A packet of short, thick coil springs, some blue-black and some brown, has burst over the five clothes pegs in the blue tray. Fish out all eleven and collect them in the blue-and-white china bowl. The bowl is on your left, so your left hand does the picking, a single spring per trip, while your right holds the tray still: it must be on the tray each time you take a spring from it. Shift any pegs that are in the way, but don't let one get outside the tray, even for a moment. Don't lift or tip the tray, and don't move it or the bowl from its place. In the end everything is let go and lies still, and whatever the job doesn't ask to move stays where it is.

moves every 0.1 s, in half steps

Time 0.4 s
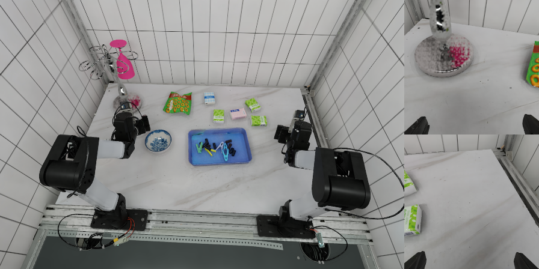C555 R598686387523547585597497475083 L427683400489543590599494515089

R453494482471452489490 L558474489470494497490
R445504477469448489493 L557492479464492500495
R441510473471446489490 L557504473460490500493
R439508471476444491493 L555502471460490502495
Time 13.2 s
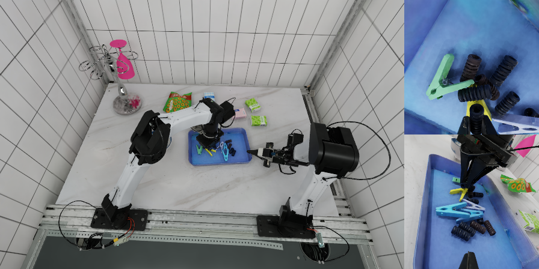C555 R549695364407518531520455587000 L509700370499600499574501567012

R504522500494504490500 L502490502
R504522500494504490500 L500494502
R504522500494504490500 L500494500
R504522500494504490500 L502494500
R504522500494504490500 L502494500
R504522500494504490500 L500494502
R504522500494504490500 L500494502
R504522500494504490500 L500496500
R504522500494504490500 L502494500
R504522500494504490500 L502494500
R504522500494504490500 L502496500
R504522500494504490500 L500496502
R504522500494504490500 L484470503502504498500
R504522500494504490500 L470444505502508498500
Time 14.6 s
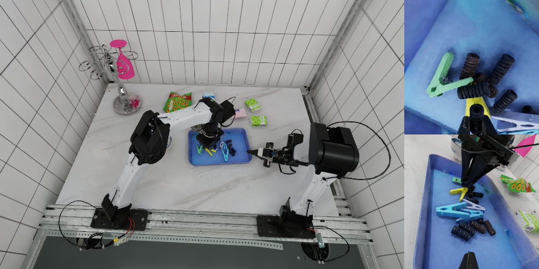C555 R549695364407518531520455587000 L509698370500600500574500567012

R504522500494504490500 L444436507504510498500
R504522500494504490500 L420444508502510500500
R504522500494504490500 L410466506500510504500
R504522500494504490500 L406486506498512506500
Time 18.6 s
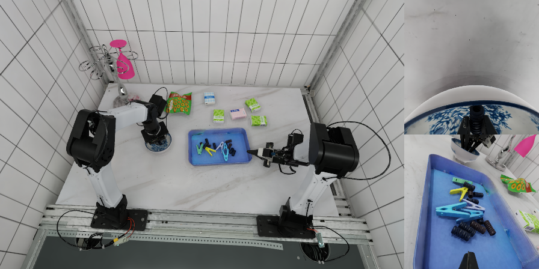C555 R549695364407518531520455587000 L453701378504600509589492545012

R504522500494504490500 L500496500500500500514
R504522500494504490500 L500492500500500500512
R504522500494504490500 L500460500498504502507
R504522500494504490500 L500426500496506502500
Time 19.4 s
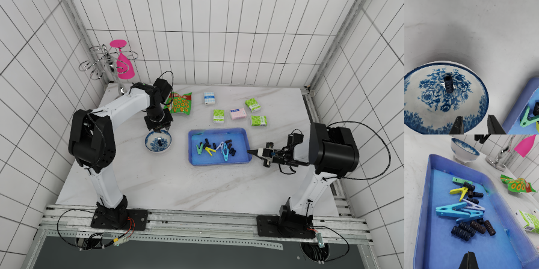C555 R549695364407518531520455587000 L462683382506599511592490538024

R504522500494504490500 L585502476484506509500
R504522500494504490500 L551514480486498509500
R504522500494504490500 L552510494492498506500
R504522500494504490500 L562506501496498504500
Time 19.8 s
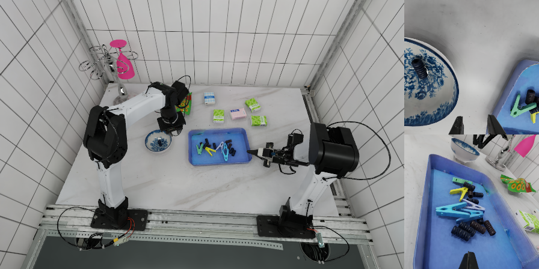C555 R549695364407518531520455587000 L473686379503600504594495535024

R504522500494504490500 L581508510498500504500
R504522500494504490500 L564510503
R504522500494504490500 L560518499498500506500
R504522500494504490500 L560520503496500506500
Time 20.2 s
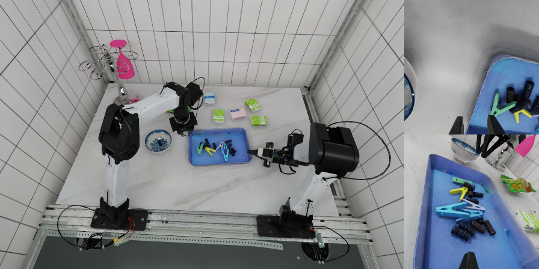C555 R549695364407518531520455587000 L484688380503600502595496532024

R504522500494504490500 L575526512498502504500
R504522500494504490500 L556522507
R504522500494504490500 L552524498498502506500
R504522500494504490500 L548518500498500506500
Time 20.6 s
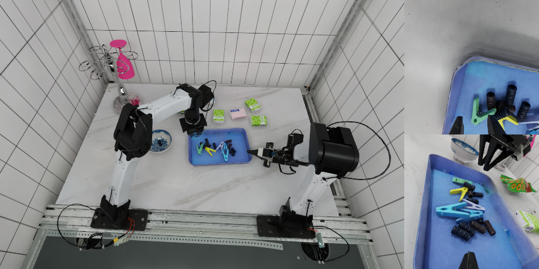C555 R549695364407518531520455587000 L494693382503600501596497530024

R504522500494504490500 L554516507500500504500
R504522500494504490500 L548518504498502504500
R504522500494504490500 L532516496496500506500
R504522500494504490500 L524512495496500506500
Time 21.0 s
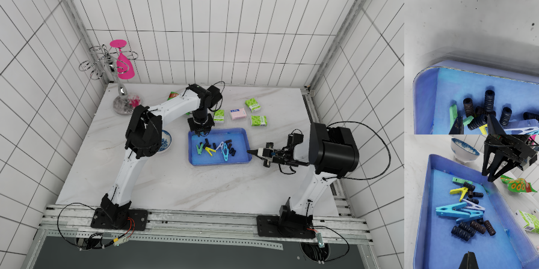C555 R549695364407518531520455587000 L501695384503600501596497528024

R504522500494504490500 L520508495496500506500
R504522500494504490500 L520508493498502506500
R504522500494504490500 L522510493498502504500
R504522500494504490500 L520510491496502506500
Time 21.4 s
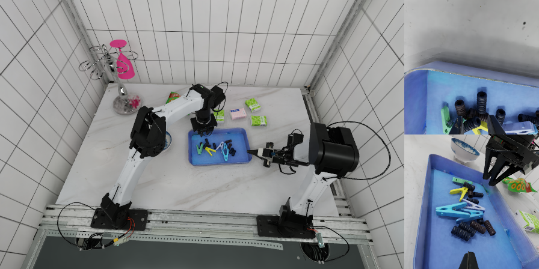C555 R549695364407518531520455587000 L504696385502600500596498527024

R504522500494504490500 L520510493496502504500
R504522500494504490500 L518510493
R504522500494504490500 L510508490496500506500
R504522500494504490500 L508504490
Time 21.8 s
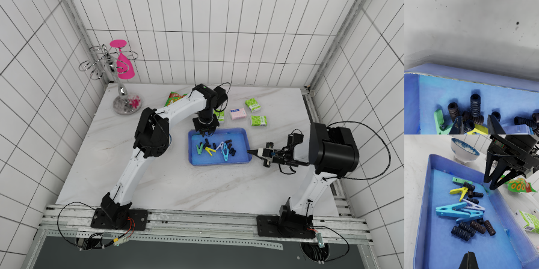C555 R549695364407518531520455587000 L506697385502600500597499526024

R504522500494504490500 L508502490
R504522500494504490500 L503504488
R504522500494504490500 L504504490
R504522500494504490500 L504504490
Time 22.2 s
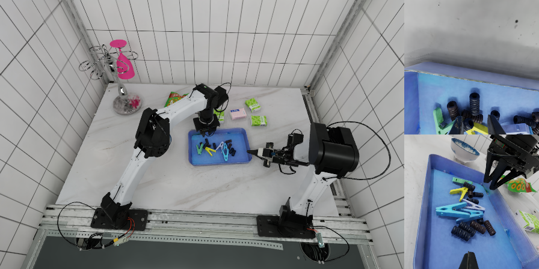C555 R549695364407518531520455587000 L506697385501600499597499526024

R504522500494504490500 L504504492
R504522500494504490500 L502502496
R504522500494504490500
R504522500494504490500 L498500504
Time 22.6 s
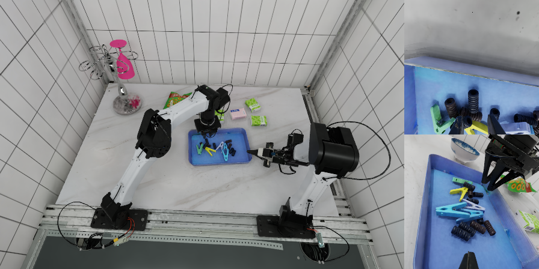C555 R549695364407518531520455587000 L507698383500600498597501526024

R504522500494504490500 L496500504
R504522500494504490500 L498500504
R504522500494504490500
R504522500494504490500 L500514500
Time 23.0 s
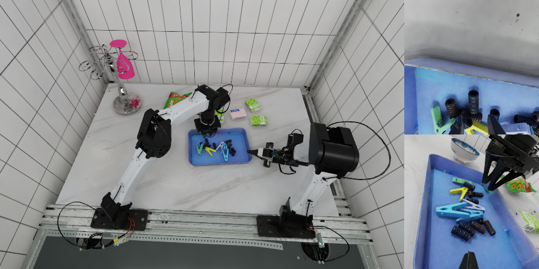C555 R549695364407518531520455587000 L507698384500600499597501526024

R504522500494504490500 L500524500
R504522500494504490500 L500526498
R504522500494504490500 L500528498
R504522500494504490500 L502526500
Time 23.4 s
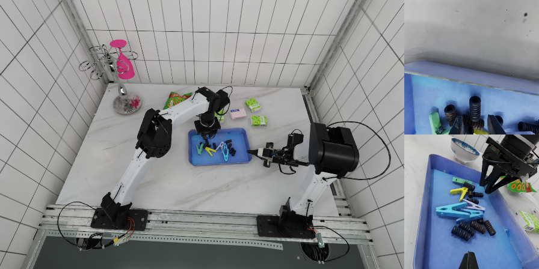C555 R549695364407518531520455587000 L506701383499600498597502526024

R504522500494504490500 L502526500
R504522500494504490500 L502522502
R504522500494504490500 L502522502
R504522500494504490500 L502524500
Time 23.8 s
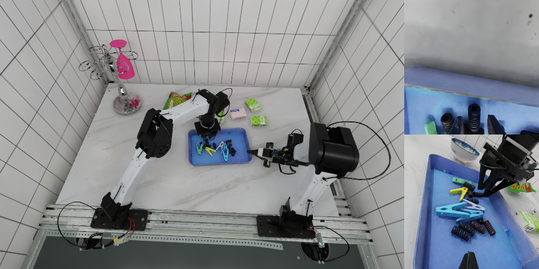C555 R549695364407518531520455587000 L507703384499600499597501526024

R504522500494504490500 L502524498
R504522500494504490500 L500520498
R504522500494504490500 L502512500
R504522500494504490500 L500510498
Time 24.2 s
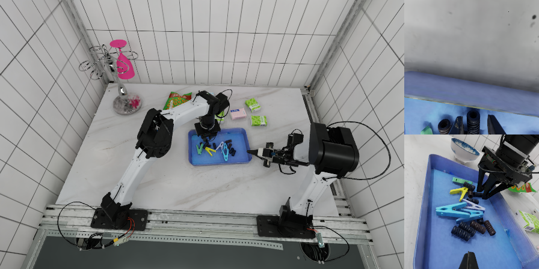C555 R549695364407518531520455587000 L507705384500600499596501526024

R504522500494504490500 L500510496
R504522500494504490500 L498510496
R504522500494504490500 L498510496
R504522500494504490500 L498508496
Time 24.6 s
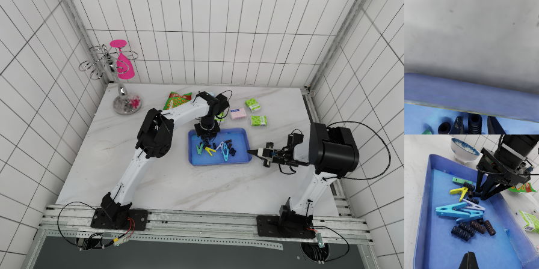C555 R549695364407518531520455587000 L506706384499600498596501526024

R504522500494504490500
R504522500494504490500
R504522500494504490500 L502496502
R504522500494504490500 L502496502
R504522500494504490500 L502496500
R504522500494504490500 L502496500
R504522500494504490500 L502496502
R504522500494504490500 L502496500
R504522500494504490500 L502496500
R504522500494504490500 L502496500
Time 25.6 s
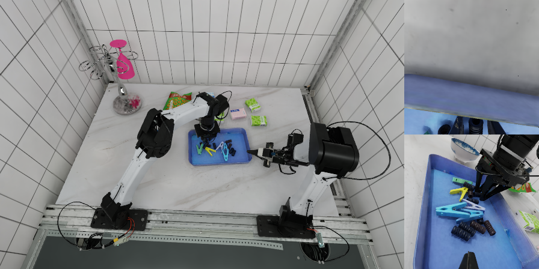C555 R549695364407518531520455587000 L506707383499600498596501526024

R504522500494504490500 L502496500500502500477
R504522500494504490500 L502496502500502500477
R504522500494504490500 L502496500500502500490
R504522500494504490500 L500496502500502500490
R504522500494504490500 L500496502500502500490
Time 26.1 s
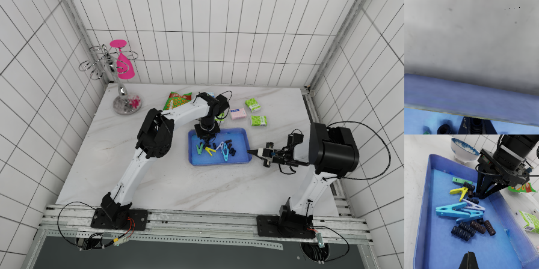C555 R549695364407518531520455587000 L506707383499600498597501526012

R504522500494504490500 L500482502
R504522500494504490500 L500470500
R504522500494504490500 L488444497500508500490
R504522500494504490500 L476424493502514500490
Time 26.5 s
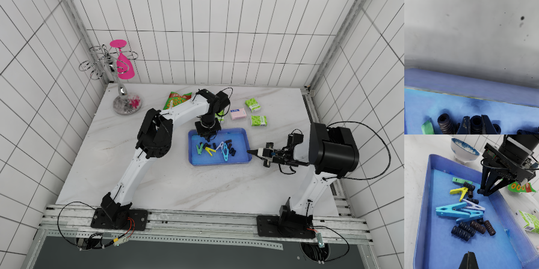C555 R549695364407518531520455587000 L507703384500600499597500525012

R504522500494504490500 L437412487502520500490
R504522500494504490500 L409394486506524498490
R504522500494504490500 L391404487508522498490
R504522500494504490500 L390428497510520496490
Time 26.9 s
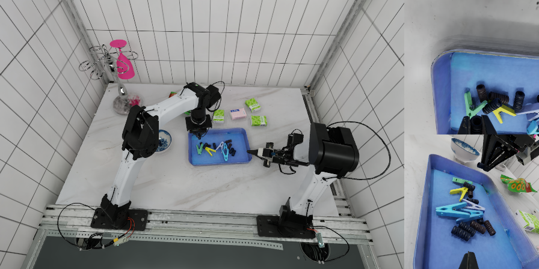C555 R549695364407518531520455587000 L495690380500600500599500515012

R504522500494504490500 L398460499508520498490
R504522500494504490500 L434486499506516498490
R504522500494504490500 L440488501508516498490
R504522500494504490500 L434484501510516496490
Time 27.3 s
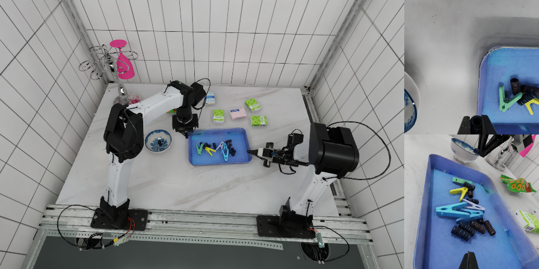C555 R549695364407518531520455587000 L483688379499600500600501508012

R504522500494504490500 L414478496510518496490
R504522500494504490500 L432472503510512496490
R504522500494504490500 L434478505512514493490
R504522500494504490500 L432492501510518496490
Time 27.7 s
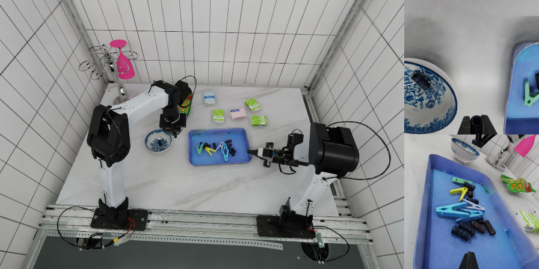C555 R549695364407518531520455587000 L471686378500600502600500502012

R504522500494504490500 L415502490508520498490
R504522500494504490500 L436496497508514496490
R504522500494504490500 L458512504510514496490
R504522500494504490500 L476528505512516493490
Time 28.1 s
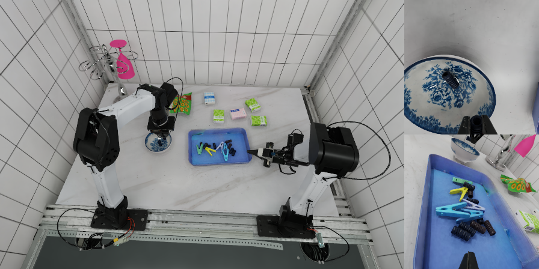C555 R549695364407518531520455587000 L461687376500600503600500496012

R504522500494504490500 L476544501510516496490
R504522500494504490500 L478538503508512496490
R504522500494504490500 L485518513512510493490
R504522500494504490500 L495512516514508493490
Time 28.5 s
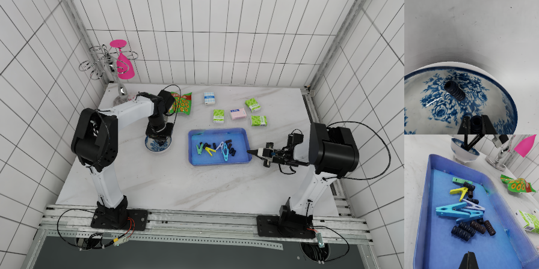C555 R549695364407518531520455587000 L458695375500600503599500490012

R504522500494504490500 L497512512512508493490
R504522500494504490500 L498512508510508494490
R504522500494504490500 L496510508510508496490
R504522500494504490500 L498512508508506496490
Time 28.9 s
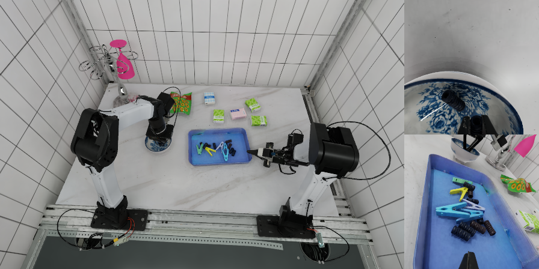C555 R549695364407518531520455587000 L458698376501600505599500486012

R504522500494504490500 L496512506508506496490
R504522500494504490500 L496512506508506496490
R504522500494504490500 L496510504506504496490
R504522500494504490500 L496502504506502496490
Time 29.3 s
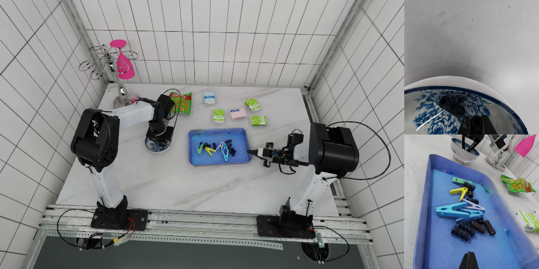C555 R549695364407518531520455587000 L458699376501600506599500483012

R504522500494504490500 L496500504
R504522500494504490500 L494500502
R504522500494504490500 L494500500
R504522500494504490500 L494498500
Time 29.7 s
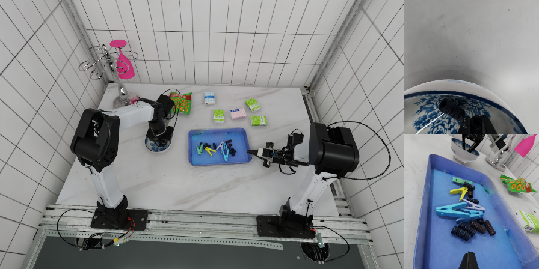C555 R549695364407518531520455587000 L458700376502600507598500483012

R504522500494504490500 L496496500
R504522500494504490500 L500492502
R504522500494504490500 L502494502
R504522500494504490500 L502498502
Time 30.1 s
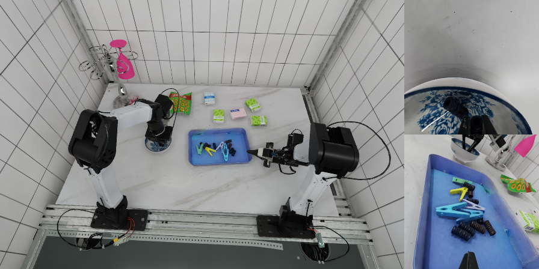C555 R549695364407518531520455587000 L457699376502600509599499483012

R504522500494504490500 L502502500
R504522500494504490500 L502502498
R504522500494504490500
R504522500494504490500
R504522500494504490500 L500498498498500500514
R504522500494504490500 L500496498498500500512
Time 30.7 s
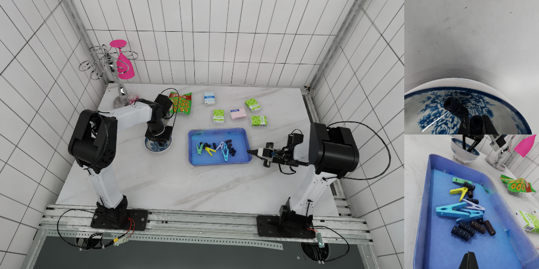C555 R549695364407518531520455587000 L457699376503600509599499483018

R504522500494504490500 L502462498496500502510
R504522500494504490500 L502428500
R504522500494504490500 L538404506496498502500
R504522500494504490500 L570398505
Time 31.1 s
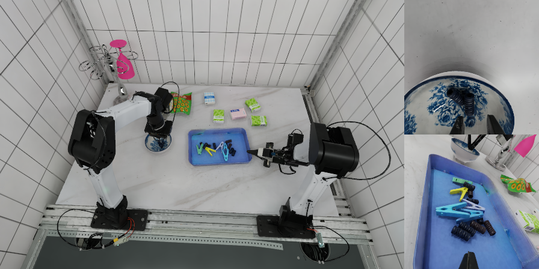C555 R549695364407518531520455587000 L460689379503599510599498483023

R504522500494504490500 L590436496494498502500
R504522500494504490500 L593486484486496505500
R504522500494504490500 L583528482480492509500
R504522500494504490500 L553534485482490509500
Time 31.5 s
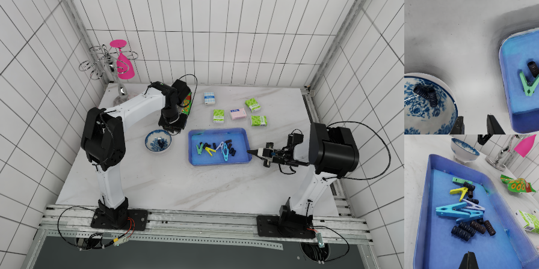C555 R549695364407518531520455587000 L475684379504600508598497481023

R504522500494504490500 L558528493488490507500
R504522500494504490500 L566522499492492504500
R504522500494504490500 L584526504494492504500
R504522500494504490500 L566528499494494504500
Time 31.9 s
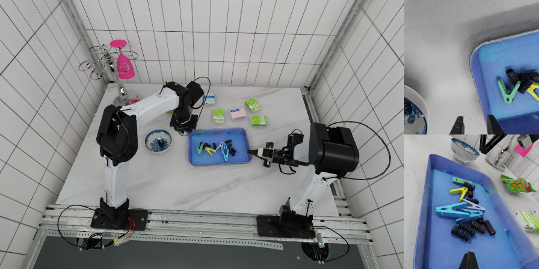C555 R549695364407518531520455587000 L486686379504600506598497482023

R504522500494504490500 L564534495492494506500
R504522500494504490500 L564534497492494506500
R504522500494504490500 L580536504494494506500
R504522500494504490500 L562534499494494506500
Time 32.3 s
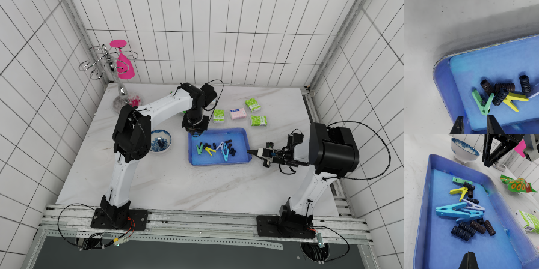C555 R549695364407518531520455587000 L497690380504600505598497483023

R504522500494504490500 L558536491492494506500
R504522500494504490500 L550532492492494508500
R504522500494504490500 L554530495492494506500
R504522500494504490500 L546534494492494506500
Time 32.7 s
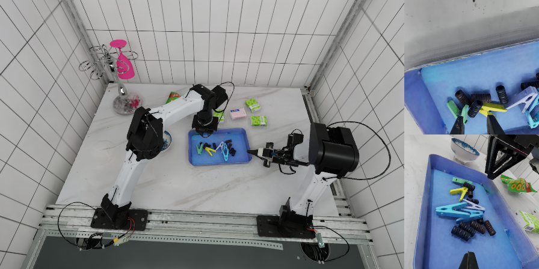C555 R549695364407518531520455587000 L506692381504600504599497484023

R504522500494504490500 L533534486490496508500
R504522500494504490500 L525530485490496508500
R504522500494504490500 L522526489492496508500
R504522500494504490500 L520526489492496508500
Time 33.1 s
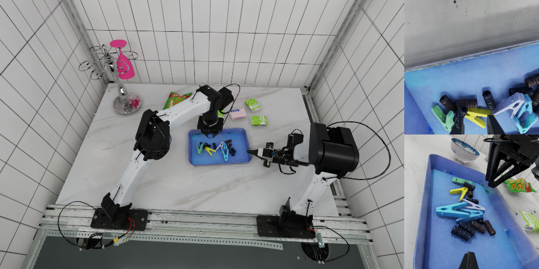C555 R549695364407518531520455587000 L511694381503600502599497485023

R504522500494504490500 L517526487492496508500
R504522500494504490500 L517528485492496508500
R504522500494504490500 L515530485492498508500
R504522500494504490500 L515530485492498508500
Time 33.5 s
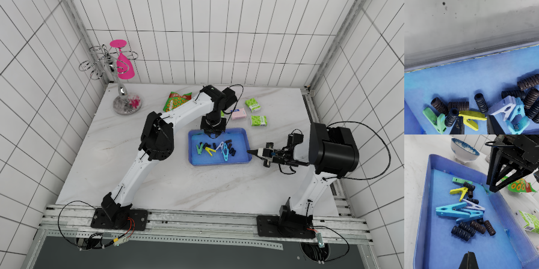C555 R549695364407518531520455587000 L513694381503600502599498485023

R504522500494504490500 L511528485492498508500
R504522500494504490500 L505526486494498508500
R504522500494504490500 L499524486494498508500
R504522500494504490500 L499522486494498506500
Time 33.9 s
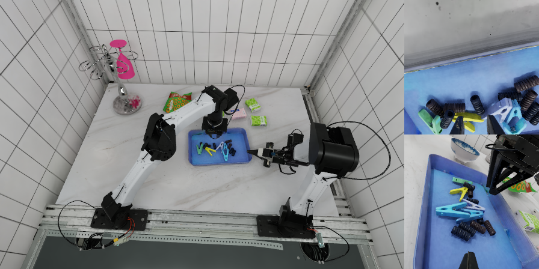C555 R549695364407518531520455587000 L515695381502600501599498485023

R504522500494504490500 L499522488494498506500
R504522500494504490500 L499522488494498506500
R504522500494504490500 L499522488494498506500
R504522500494504490500 L502518492496500504500
R504522500494504490500 L502506496
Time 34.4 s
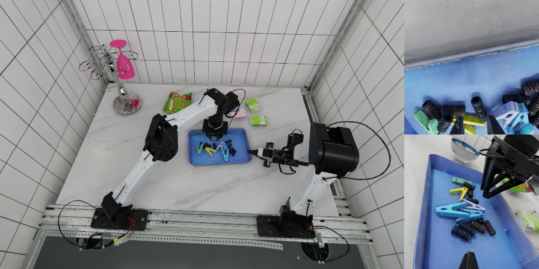C555 R549695364407518531520455587000 L514699379499600498599501486023

R504522500494504490500 L502496502
R504522500494504490500 L500492504
R504522500494504490500 L500494504
R504522500494504490500 L500494502
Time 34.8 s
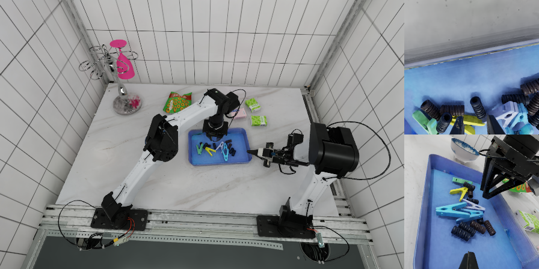C555 R549695364407518531520455587000 L515698379499600498599501486023

R504522500494504490500 L500496502
R504522500494504490500 L500496502
R504522500494504490500 L500496502
R504522500494504490500 L500496502
R504522500494504490500 L500496502
R504522500494504490500 L500496502
R504522500494504490500 L500508500
R504522500494504490500 L502520500
R504522500494504490500 L500520498
R504522500494504490500 L502514500
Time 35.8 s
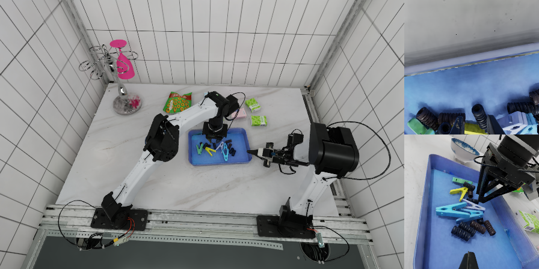C555 R549695364407518531520455587000 L514703379498600497599502486023

R504522500494504490500 L504508504
R504522500494504490500 L504506504
R504522500494504490500 L504502504
R504522500494504490500 L504502504
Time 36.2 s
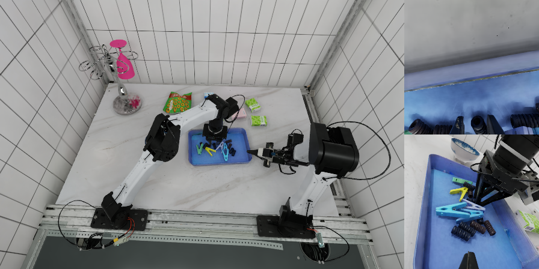C555 R549695364407518531520455587000 L514706379498600497599502486023

R504522500494504490500 L502502502
R504522500494504490500 L502502502
R504522500494504490500
R504522500494504490500
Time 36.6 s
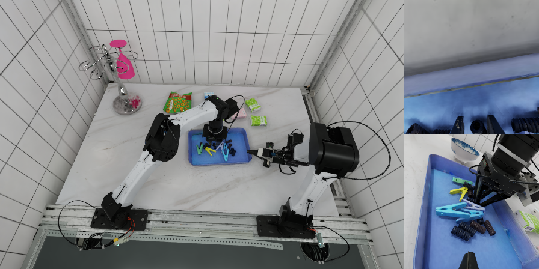C555 R549695364407518531520455587000 L514707379499600498599501486023

R504522500494504490500
R504522500494504490500
R504522500494504490500
R504522500494504490500
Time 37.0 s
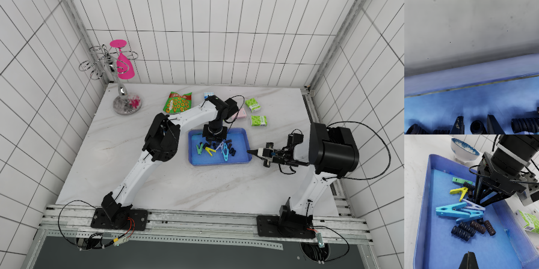C555 R549695364407518531520455587000 L514707379499600498599501486023

R504522500494504490500
R504522500494504490500
R504522500494504490500
R504522500494504490500
R504522500494504490500
R504522500494504490500
R504522500494504490500
R504522500494504490500 L498498500500500502495
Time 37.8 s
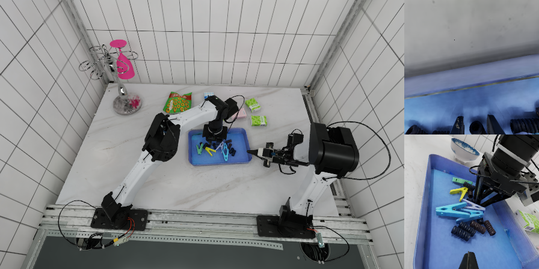C555 R549695364407518531520455587000 L515707379500600499599500486022

R504522500494504490500 L498498500500500502495
R504522500494504490500 L500498500500500502495
R504522500494504490500 L500498500500500502495
R504522500494504490500 L498498500500500502495
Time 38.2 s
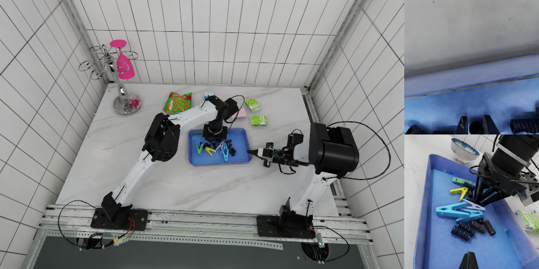C555 R549695364407518531520455587000 L515707379500600499599500486015

R504522500494504490500 L500498500500500502495
R504522500494504490500 L500498500500500502495
R504522500494504490500 L500500500500500502495
R504522500494504490500 L498506498498500502508
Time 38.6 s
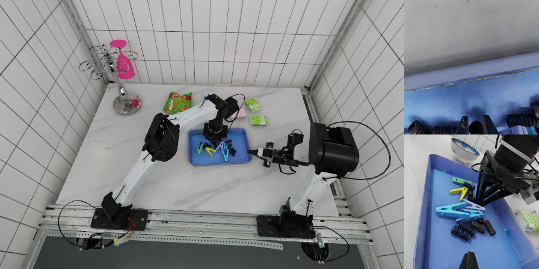C555 R549695364407518531520455587000 L515705379500600499599500486014

R504522500494504490500 L496496498
R504522500494504490500 L498480498
R504522500494504490500 L498470500
R504522500494504490500 L496470496
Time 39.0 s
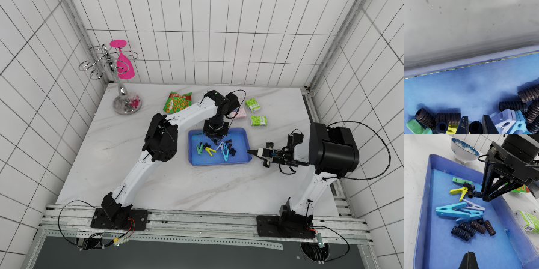C555 R549695364407518531520455587000 L516699380502600501599498486014

R504522500494504490500 L492490492496500506500
R504522500494504490500 L490508490494500506500
R504522500494504490500 L490522490494500506500
R504522500494504490500 L494524494494500506500
